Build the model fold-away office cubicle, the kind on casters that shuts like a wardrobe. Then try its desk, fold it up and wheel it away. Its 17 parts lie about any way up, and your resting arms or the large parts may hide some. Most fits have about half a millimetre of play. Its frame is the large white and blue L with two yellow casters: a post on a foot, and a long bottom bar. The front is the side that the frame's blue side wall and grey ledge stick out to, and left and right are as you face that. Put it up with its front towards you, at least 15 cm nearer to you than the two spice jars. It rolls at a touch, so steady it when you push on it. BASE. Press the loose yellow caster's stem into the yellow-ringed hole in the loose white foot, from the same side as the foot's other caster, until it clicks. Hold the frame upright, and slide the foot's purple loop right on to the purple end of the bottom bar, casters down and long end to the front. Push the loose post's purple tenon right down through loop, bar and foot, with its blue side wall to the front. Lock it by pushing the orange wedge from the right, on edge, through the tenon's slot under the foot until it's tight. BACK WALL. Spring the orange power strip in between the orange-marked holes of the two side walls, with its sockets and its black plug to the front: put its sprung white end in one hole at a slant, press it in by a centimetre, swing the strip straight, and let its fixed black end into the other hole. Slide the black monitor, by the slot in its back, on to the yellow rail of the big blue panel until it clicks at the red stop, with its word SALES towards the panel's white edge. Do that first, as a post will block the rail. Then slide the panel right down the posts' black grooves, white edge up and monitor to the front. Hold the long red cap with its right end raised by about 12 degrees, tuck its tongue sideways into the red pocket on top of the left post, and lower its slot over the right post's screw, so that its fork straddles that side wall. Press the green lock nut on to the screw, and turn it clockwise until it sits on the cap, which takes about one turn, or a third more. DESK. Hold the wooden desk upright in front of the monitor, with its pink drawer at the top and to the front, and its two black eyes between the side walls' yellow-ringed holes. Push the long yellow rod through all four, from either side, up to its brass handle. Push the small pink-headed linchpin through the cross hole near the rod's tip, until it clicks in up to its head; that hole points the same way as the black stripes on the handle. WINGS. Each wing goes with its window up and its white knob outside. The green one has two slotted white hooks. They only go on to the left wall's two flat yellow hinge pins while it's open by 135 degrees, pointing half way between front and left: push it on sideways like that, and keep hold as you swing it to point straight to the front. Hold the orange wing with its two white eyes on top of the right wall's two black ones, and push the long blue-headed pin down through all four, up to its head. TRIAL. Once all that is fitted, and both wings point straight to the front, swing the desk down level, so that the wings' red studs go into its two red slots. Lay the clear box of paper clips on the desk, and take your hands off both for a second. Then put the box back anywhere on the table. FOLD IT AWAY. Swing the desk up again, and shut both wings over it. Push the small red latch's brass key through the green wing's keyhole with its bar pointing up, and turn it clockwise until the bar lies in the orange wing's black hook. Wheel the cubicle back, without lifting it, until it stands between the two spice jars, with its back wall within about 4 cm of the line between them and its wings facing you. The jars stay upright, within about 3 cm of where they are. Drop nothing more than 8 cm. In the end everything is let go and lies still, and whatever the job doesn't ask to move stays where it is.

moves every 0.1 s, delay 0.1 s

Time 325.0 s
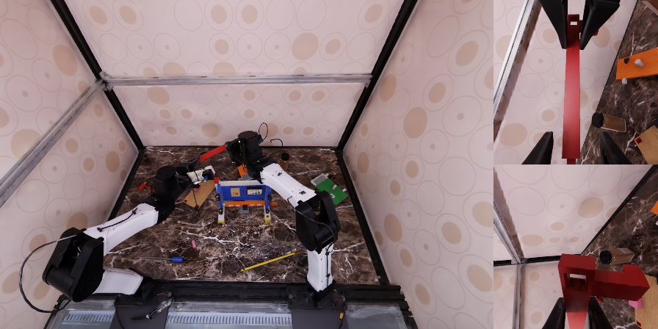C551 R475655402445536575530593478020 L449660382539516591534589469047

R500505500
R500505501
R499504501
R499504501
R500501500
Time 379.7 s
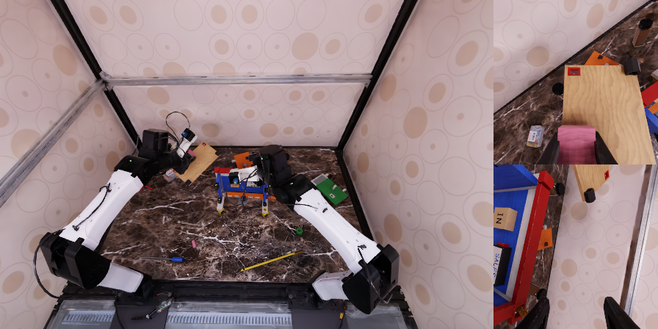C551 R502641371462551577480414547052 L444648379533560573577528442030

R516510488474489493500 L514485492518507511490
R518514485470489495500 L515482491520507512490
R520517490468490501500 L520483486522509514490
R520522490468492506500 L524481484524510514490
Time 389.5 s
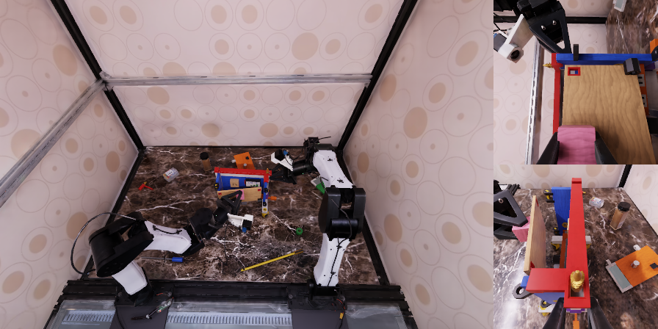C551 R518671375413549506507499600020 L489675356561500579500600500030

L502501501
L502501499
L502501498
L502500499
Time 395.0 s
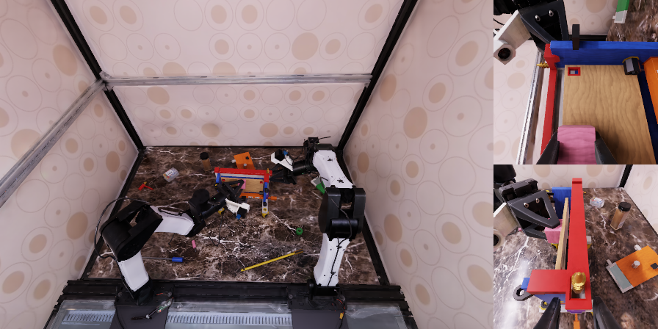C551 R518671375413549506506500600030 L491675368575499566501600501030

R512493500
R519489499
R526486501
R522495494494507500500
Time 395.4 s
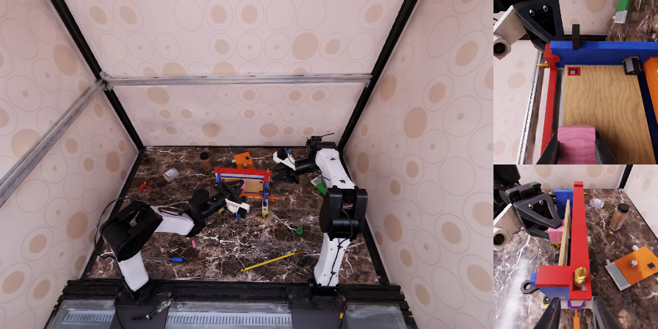C551 R523667374413549507507496600030 L491675368575499566501600501030

R516505487487512499500
R507513481482517499500
R505509483483520498500
R505508487484523497500
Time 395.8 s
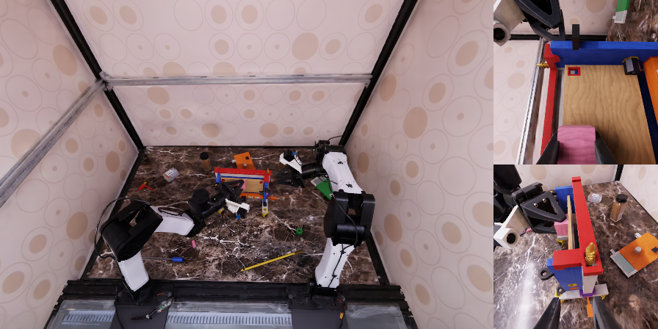C551 R526669367414550510518511598030 L491675368575499566501600501030

R505511491484524496500
R505515493483525496500
R505517494482525496500
R504517494482526497500
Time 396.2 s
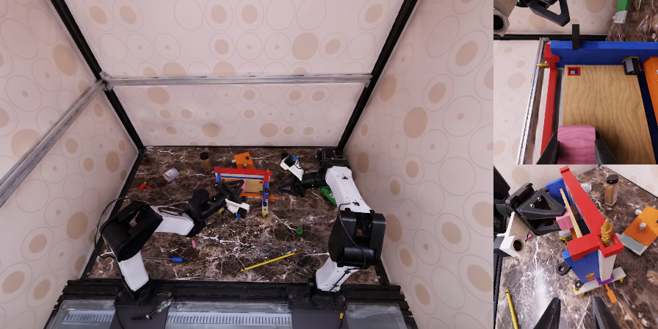C551 R527671360419555519540527588030 L491675368575499566501600501030

R503516493483525497500
R502515492483525497500
R503514493483526496500
R503515493483526496500
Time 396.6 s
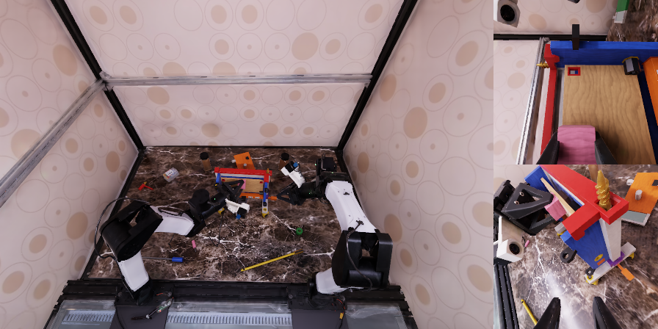C551 R527675354425561526558540571030 L491675368575499566501600501030

R503515493483526496500
R504516493483526497500
R505516493483527497500
R505516492483527497500
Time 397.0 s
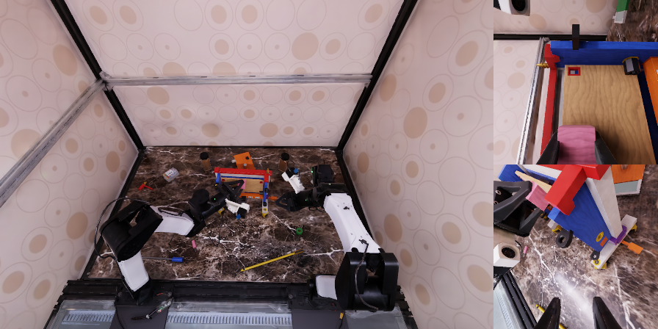C551 R526679348433568529572550548030 L491675368575499566501600501030

R505515492484527496500
R505515492484527496500
R506516491484527496500
R506517491483527496500
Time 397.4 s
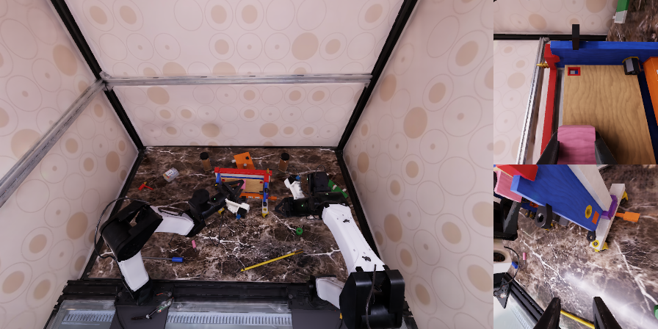C551 R526682342442575531581554522030 L491675368575499566501600501030

R506517489483527496500
R506517488483527496500
R507517487483528496500
R507517486482528496500
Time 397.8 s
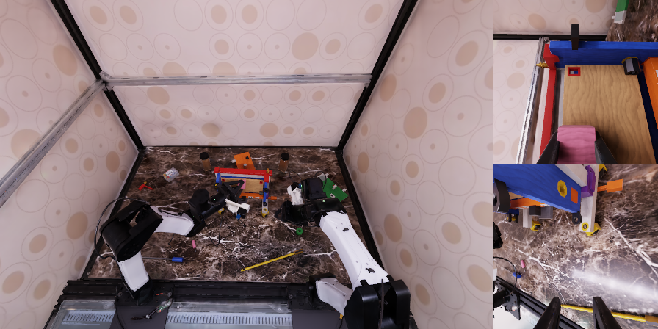C551 R526686336450582529584553494030 L491676368575499566501600500030

R507517486482528496500
R507518485482528495500
R507518485482528495500
R507517484483528495500
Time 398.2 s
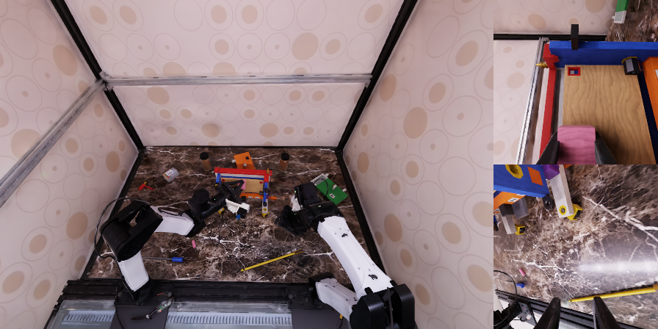C551 R526689330458588523581547466030 L491676368575499566501600500030

R507517485483528495500
R507517484483527495500
R507517484483527495500
R506517483483527494500
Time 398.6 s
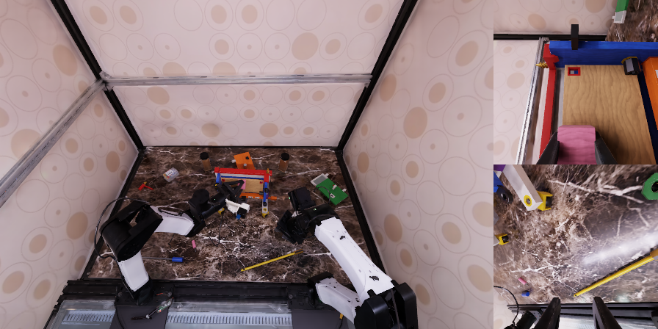C551 R526693323464592515571538441030 L491676368575499566501600500030

R506517482482527494500
R506517482482527494500
R507518482482527494500
R507519482482527493500
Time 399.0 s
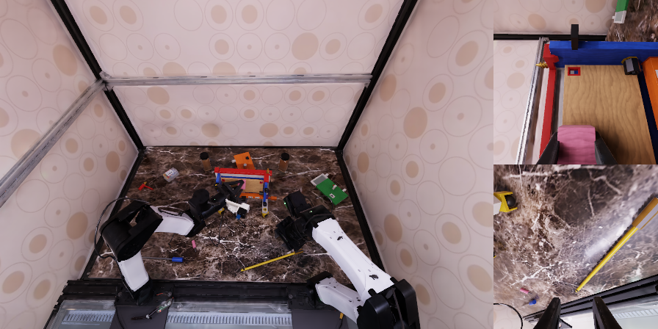C551 R526696317468595506556524421030 L491676368575499566501600500030

R506518482483525493500
R506515487487520493500
R505515491490515494500
R504515494493512495500
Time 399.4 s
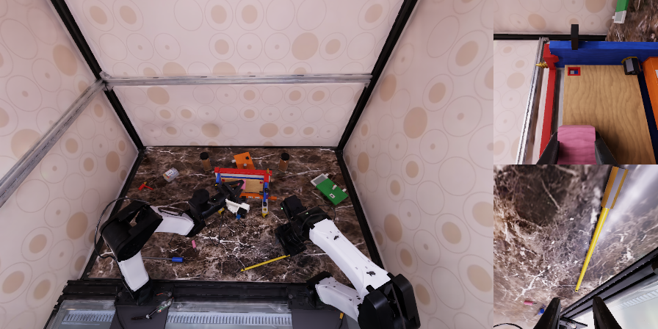C551 R526699312471596499541511409030 L491676368575499566501600500030

R503516495494510495500
R502515497495508496500
R501514499496507496500
R500514500497507496500
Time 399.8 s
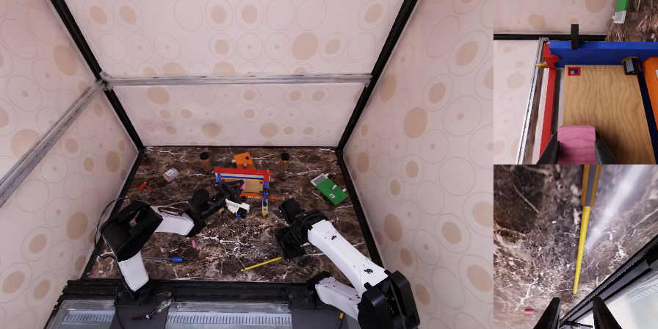C551 R527702310473596495534504406030 L491676368575499566501600500030

R500514499497506497500
R501511501498505497500
R501509502499504497500
R501507503500503497500
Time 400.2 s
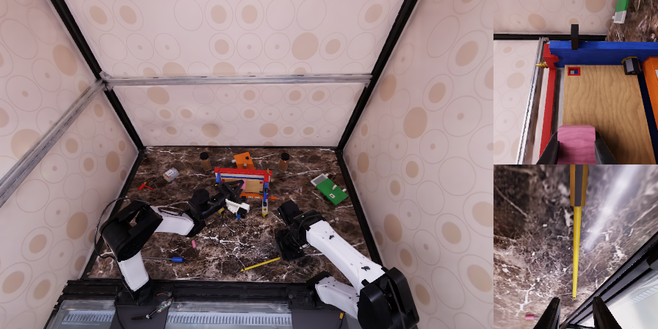C551 R527704309474596493531502405030 L491676368575499566501600500030

R502506503500502497500
R502506503500502497500
R502506503500501497500
R502506502
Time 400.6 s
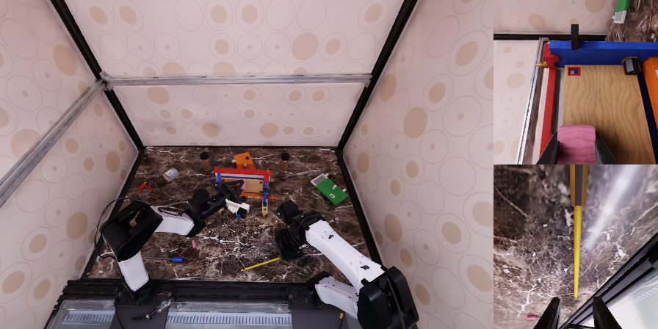C551 R526705309474596493530501405030 L491676368575499566501600500030

R502504502
R502502502
R502501501
hold
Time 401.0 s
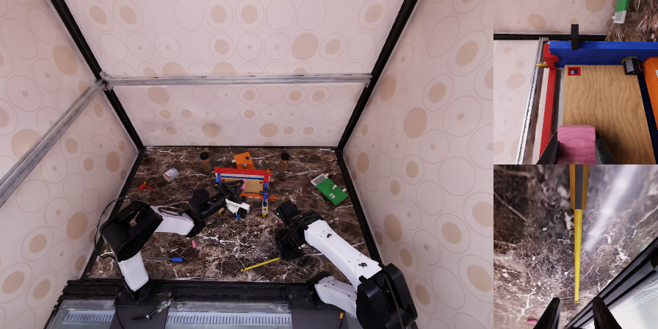C551 R527706310475597493530501404030 L491676368575499566501600500030

hold
hold
hold
R497511499
R495520498499500499500
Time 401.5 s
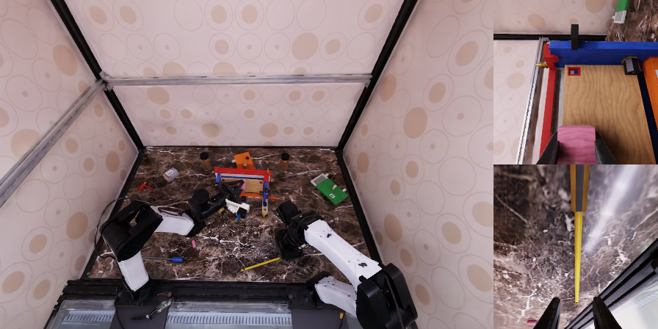C551 R527706310476597493530501405030 L491676368575499566501600500030

R493525498
R494516502
R493512506503501500500
R494510506503501501500
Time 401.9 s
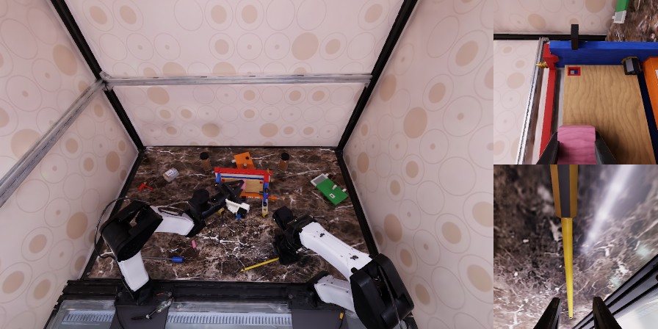C551 R525713308478597491530498405030 L491676368575499566501600500030

R495512504
R496511503
R496508503
R496507503
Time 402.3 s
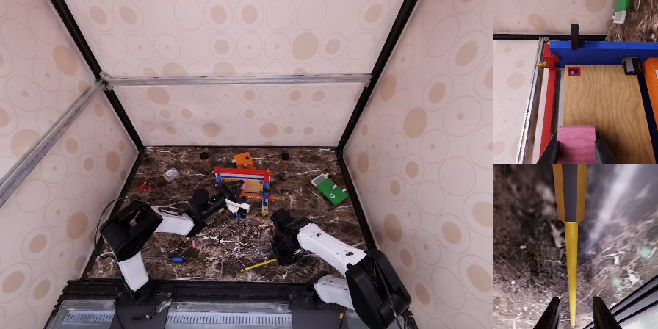C551 R525717308478597492531499405030 L491676368575499566501600500030

R496507503
R496508502
R497508502
R497505502
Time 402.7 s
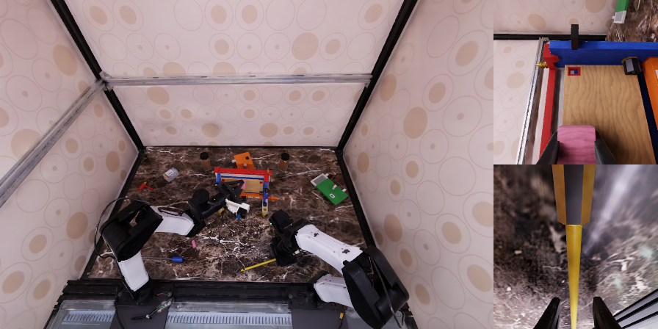C551 R524719308478597492531499405030 L491676368575499566501600500030

R498502502
R498500502
hold
hold
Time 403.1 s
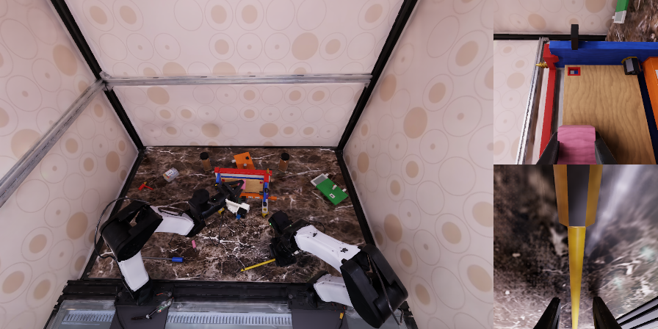C551 R523720308477597493530500405030 L491676368575499566501600500030

R500500501500501500470
R500500501500501500470
R500500500500500500488
R500500500500500500494
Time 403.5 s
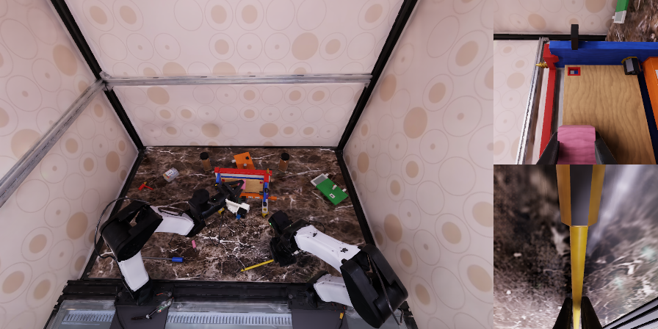C551 R523720308477597493530500405007 L491676368575499566501600500030

R500500500500500500494
R500500500500500500494
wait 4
R500493500
R500485500
R500478499
R499471502
R499477502
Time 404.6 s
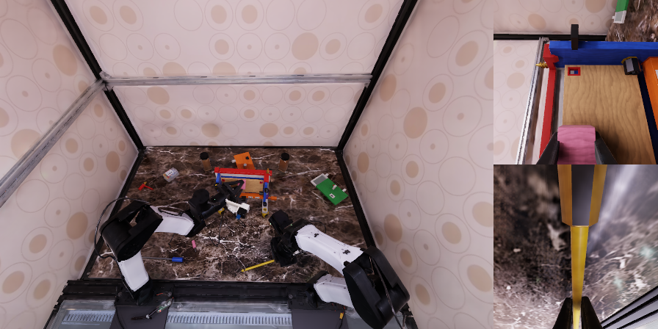C551 R523716308477597493530500405007 L491676368575499566501600500030

R500485500
R501492499
R500493500
R498493502
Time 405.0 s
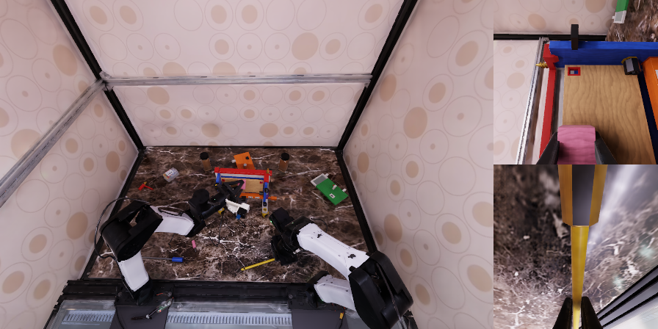C551 R524714308478597492530499405007 L491676368575499566501600500030

R498493503
R498493504
R498495503
R499498502
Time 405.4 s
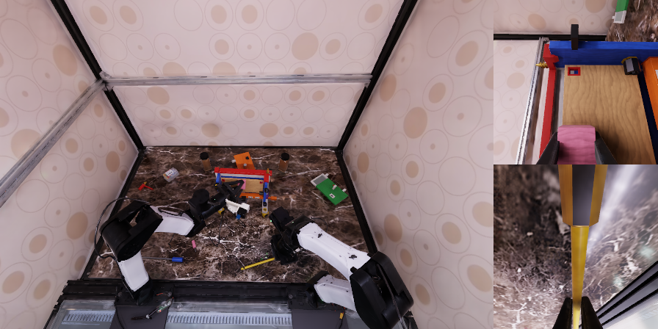C551 R523712308477597493530500405008 L491676368575499566501600500030

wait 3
R500503500
R500506500
R500509500
R500512500
R501512499
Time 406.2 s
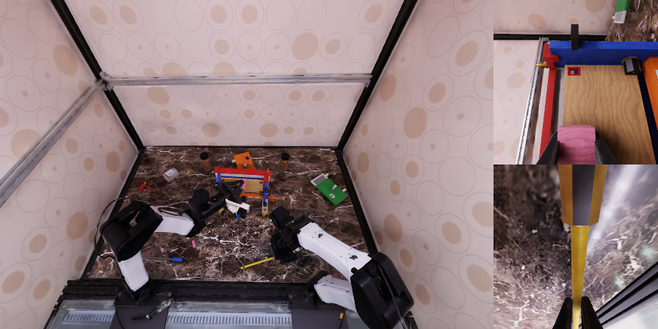C551 R523713309476597494530501405008 L491676368575499566501600500030

R502514497
R502514498
R502516497
R502517497
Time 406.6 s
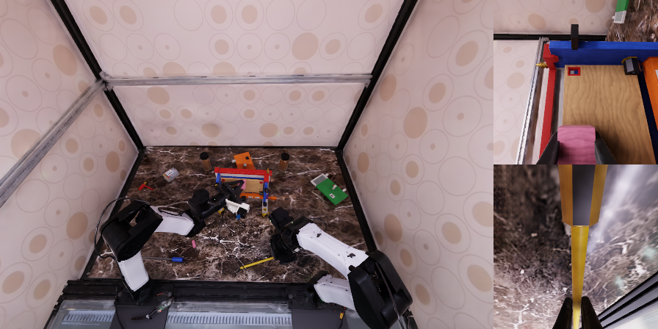C551 R523715309477597494530501405008 L491676368575499566501600500030

R502514497
R502513498
R501512498
R502513497
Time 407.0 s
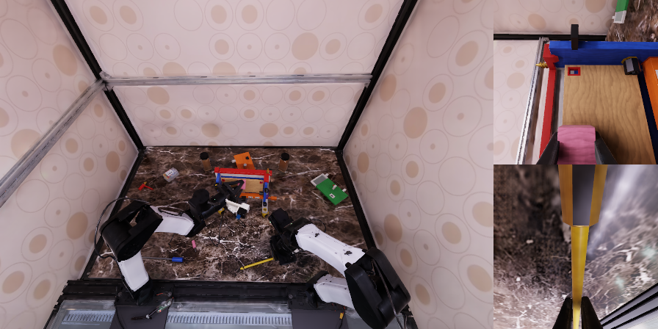C551 R523717309476597494530501404008 L491676368575499566501600500030

R502514497
R502514497
R502514497
R503511496
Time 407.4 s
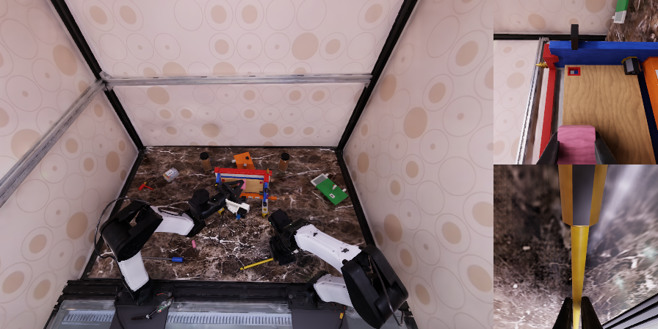C551 R523719309477597494530501404008 L491676368575499566501600500030

R503509496
R503508496
R503508496
R503508496
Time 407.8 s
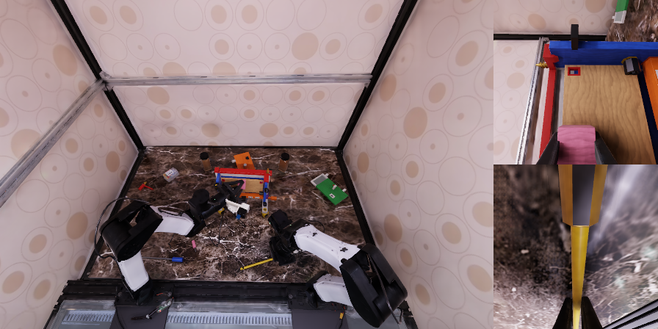C551 R523720309476597494530501404008 L491676368575499566501600500030

R500500500500500500494
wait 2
R501498500
R501497500
R501496500
R500496499
R500496499500500500514
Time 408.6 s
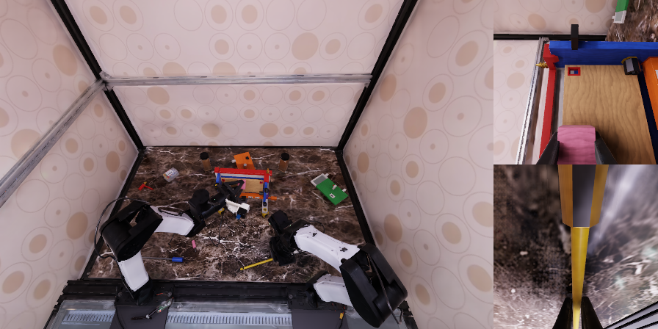C551 R523720309476597494530502404008 L491676368575499566501600500030

R501496499500500500512
R501496500500500500510
R501496500
R500497500
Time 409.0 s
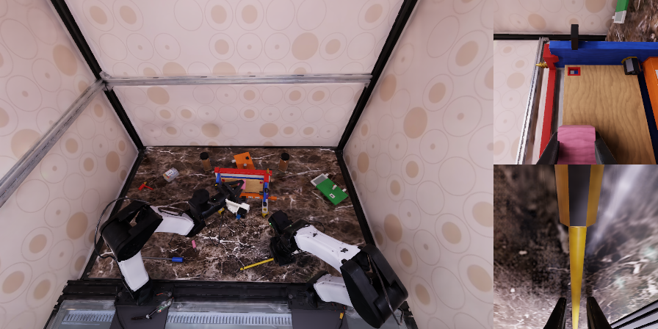C551 R523720309476597494530501404019 L491676368575499566501600500030

R499497501
R499498502
R499498503
R498499503500500502500
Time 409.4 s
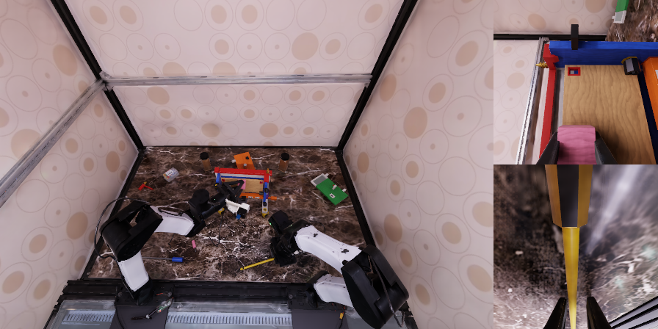C551 R523719309477597493530501404019 L491676368575499566501600500030

R498499502500499504500
R498501501499499504500
R498502501499500503500
R497503499499499503500
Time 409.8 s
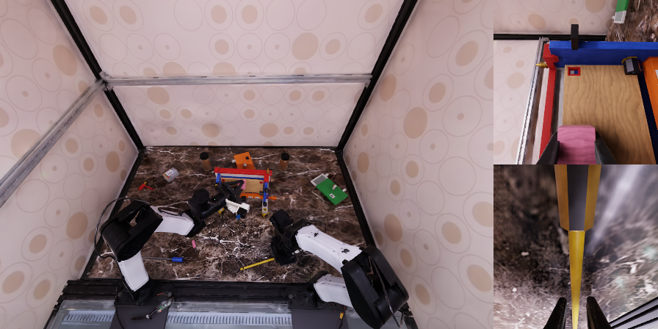C551 R523719309476597494530501405019 L491676368575499566501600500030

R497504500
R498506499
R498507499
R499507498
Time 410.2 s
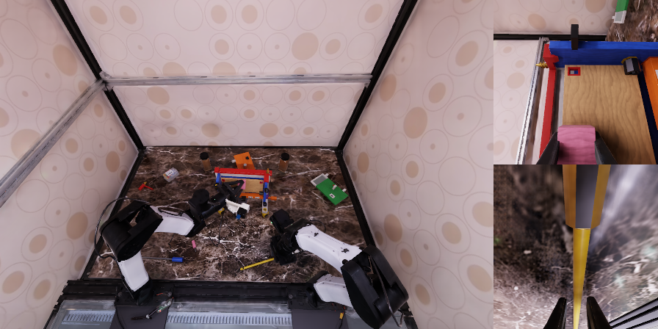C551 R523719310475597494530502405019 L491676368575499566501600500030

R500508497
R500508496
R501508496
R501507495
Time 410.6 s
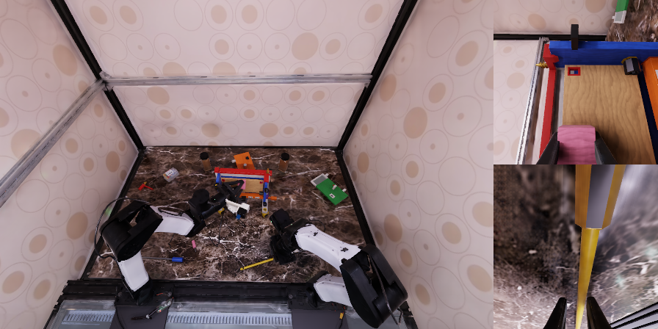C551 R522719311474596495530503405019 L491676368575499566501600500030

R501507495
R501507494
R501507494
R501506495
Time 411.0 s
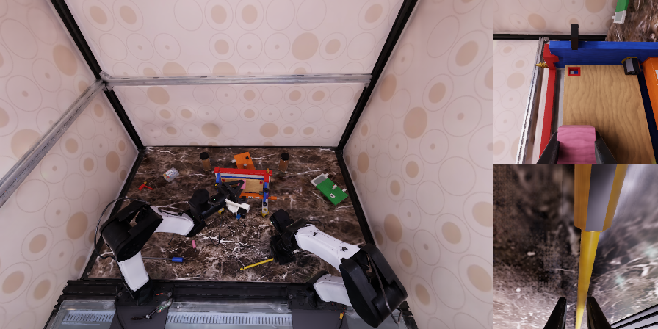C551 R523720310474596494530502405019 L491676368575499566501600500030

R500503498
R500502499
R500502499
R500500500
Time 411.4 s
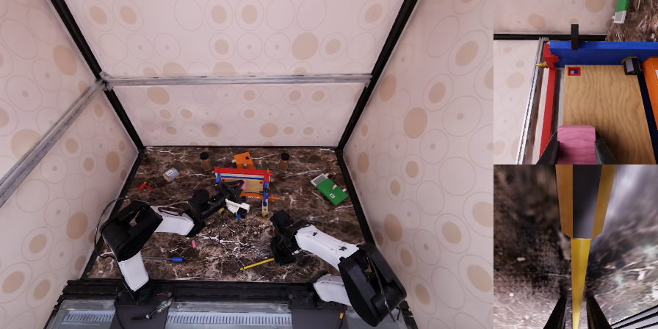C551 R523721309473596493530501405019 L491676368575499566501600500030

hold
R500499500
R500498501
R500497501
R500497501
R501497501501500500482
R501497501501500500482
R501497501500500500494
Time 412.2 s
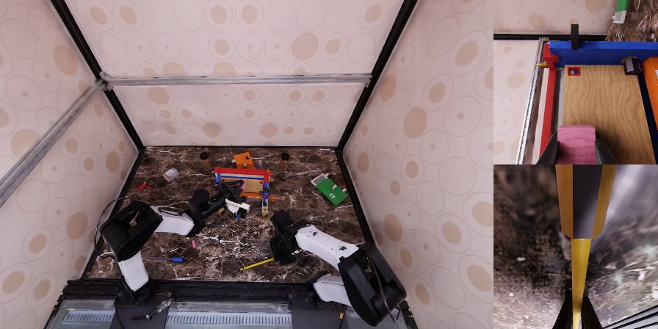C551 R523721309473596493530501405008 L491676368575499566501600500030

R501497501500500500494
R500497501501500500494
R500498501
R501498501
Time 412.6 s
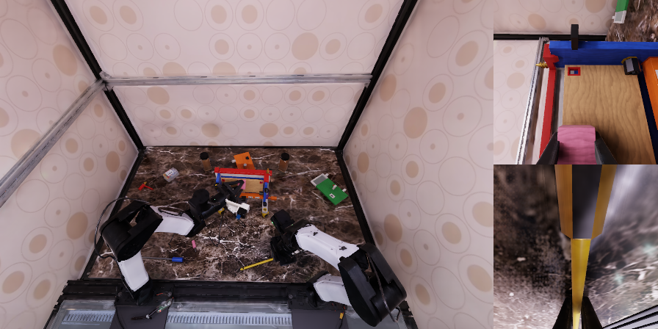C551 R523721309473596493530501405008 L491676368575499566501600500030

R501490501
R500483500
R500476501
R499473502
R499480501
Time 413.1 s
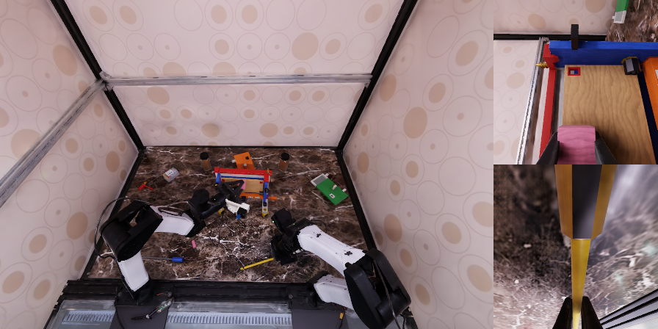C551 R523715310472596494531503405008 L491676368575499566501600500030

R500489499
R501495499
R500496501
R499495502
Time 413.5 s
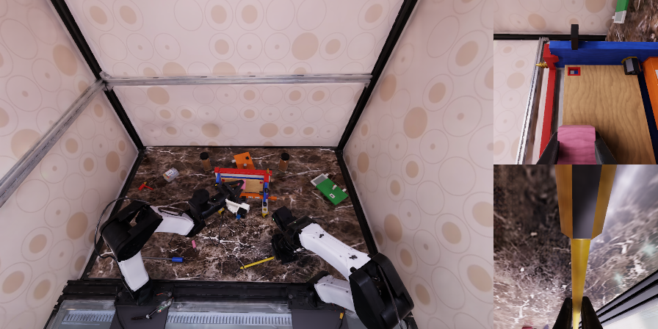C551 R523714309473596493531501405008 L491676368575499566501600500030

R498495503
R498496503
R498498502
R499499501
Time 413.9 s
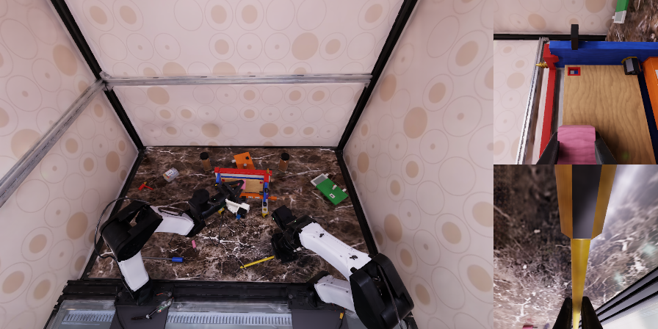C551 R523713309472596493531502405008 L491676368575499566501600500030

hold
hold
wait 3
R508494512500503500494
R515488524500505500494
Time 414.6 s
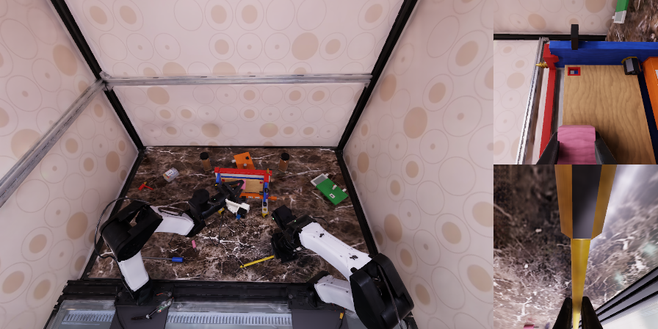C551 R523712310472596493530502405008 L491676368575499566501600500030

R521483533500506500494
R517487523
R516488519498500500494
R518487520497500500494
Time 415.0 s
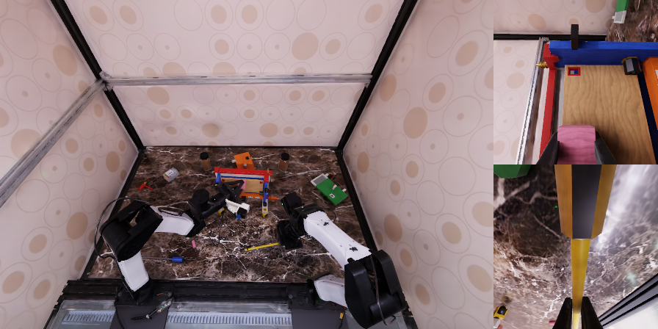C551 R528706321472596498521504402008 L491676368575499566501600500030

R521484527498502500494
R515487521
R515488519498500501494
R517487520497501501494
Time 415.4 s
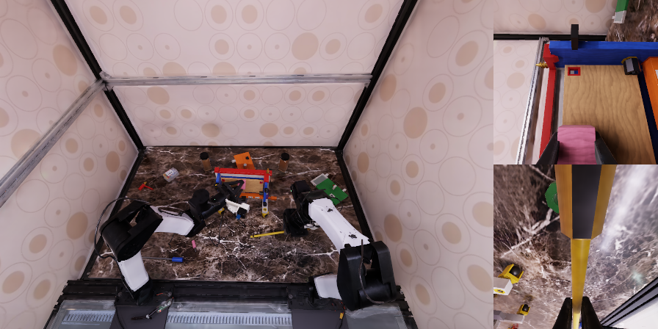C551 R534701330473596500516504401008 L491676368575499566501600500030

R521485526497503502494
R516488520498502502494
R516488518498501502494
R517488519497502502494
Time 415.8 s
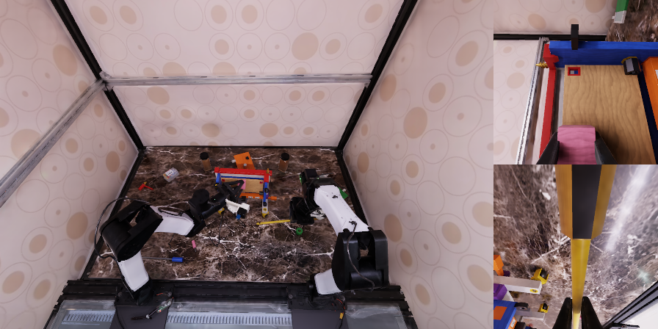C551 R541696340473596501510504401008 L491676368575499566501600500030

R521485526498503502494
R516489520498502502494
R516490519498502502494
R517489520497503503494
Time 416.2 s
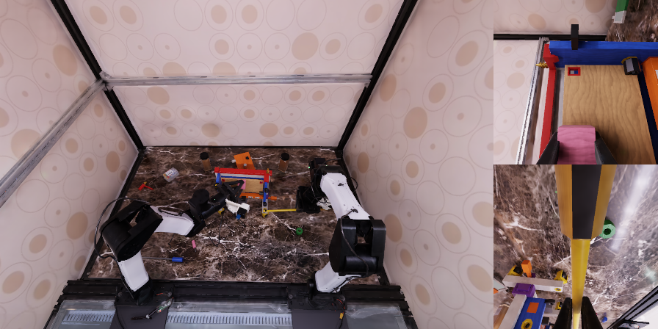C551 R547691349473596503505504400008 L491676368575499566501600500030

R520487526498504503494
R522488529498505503494
R520491526497504503494
R517494522497503503494
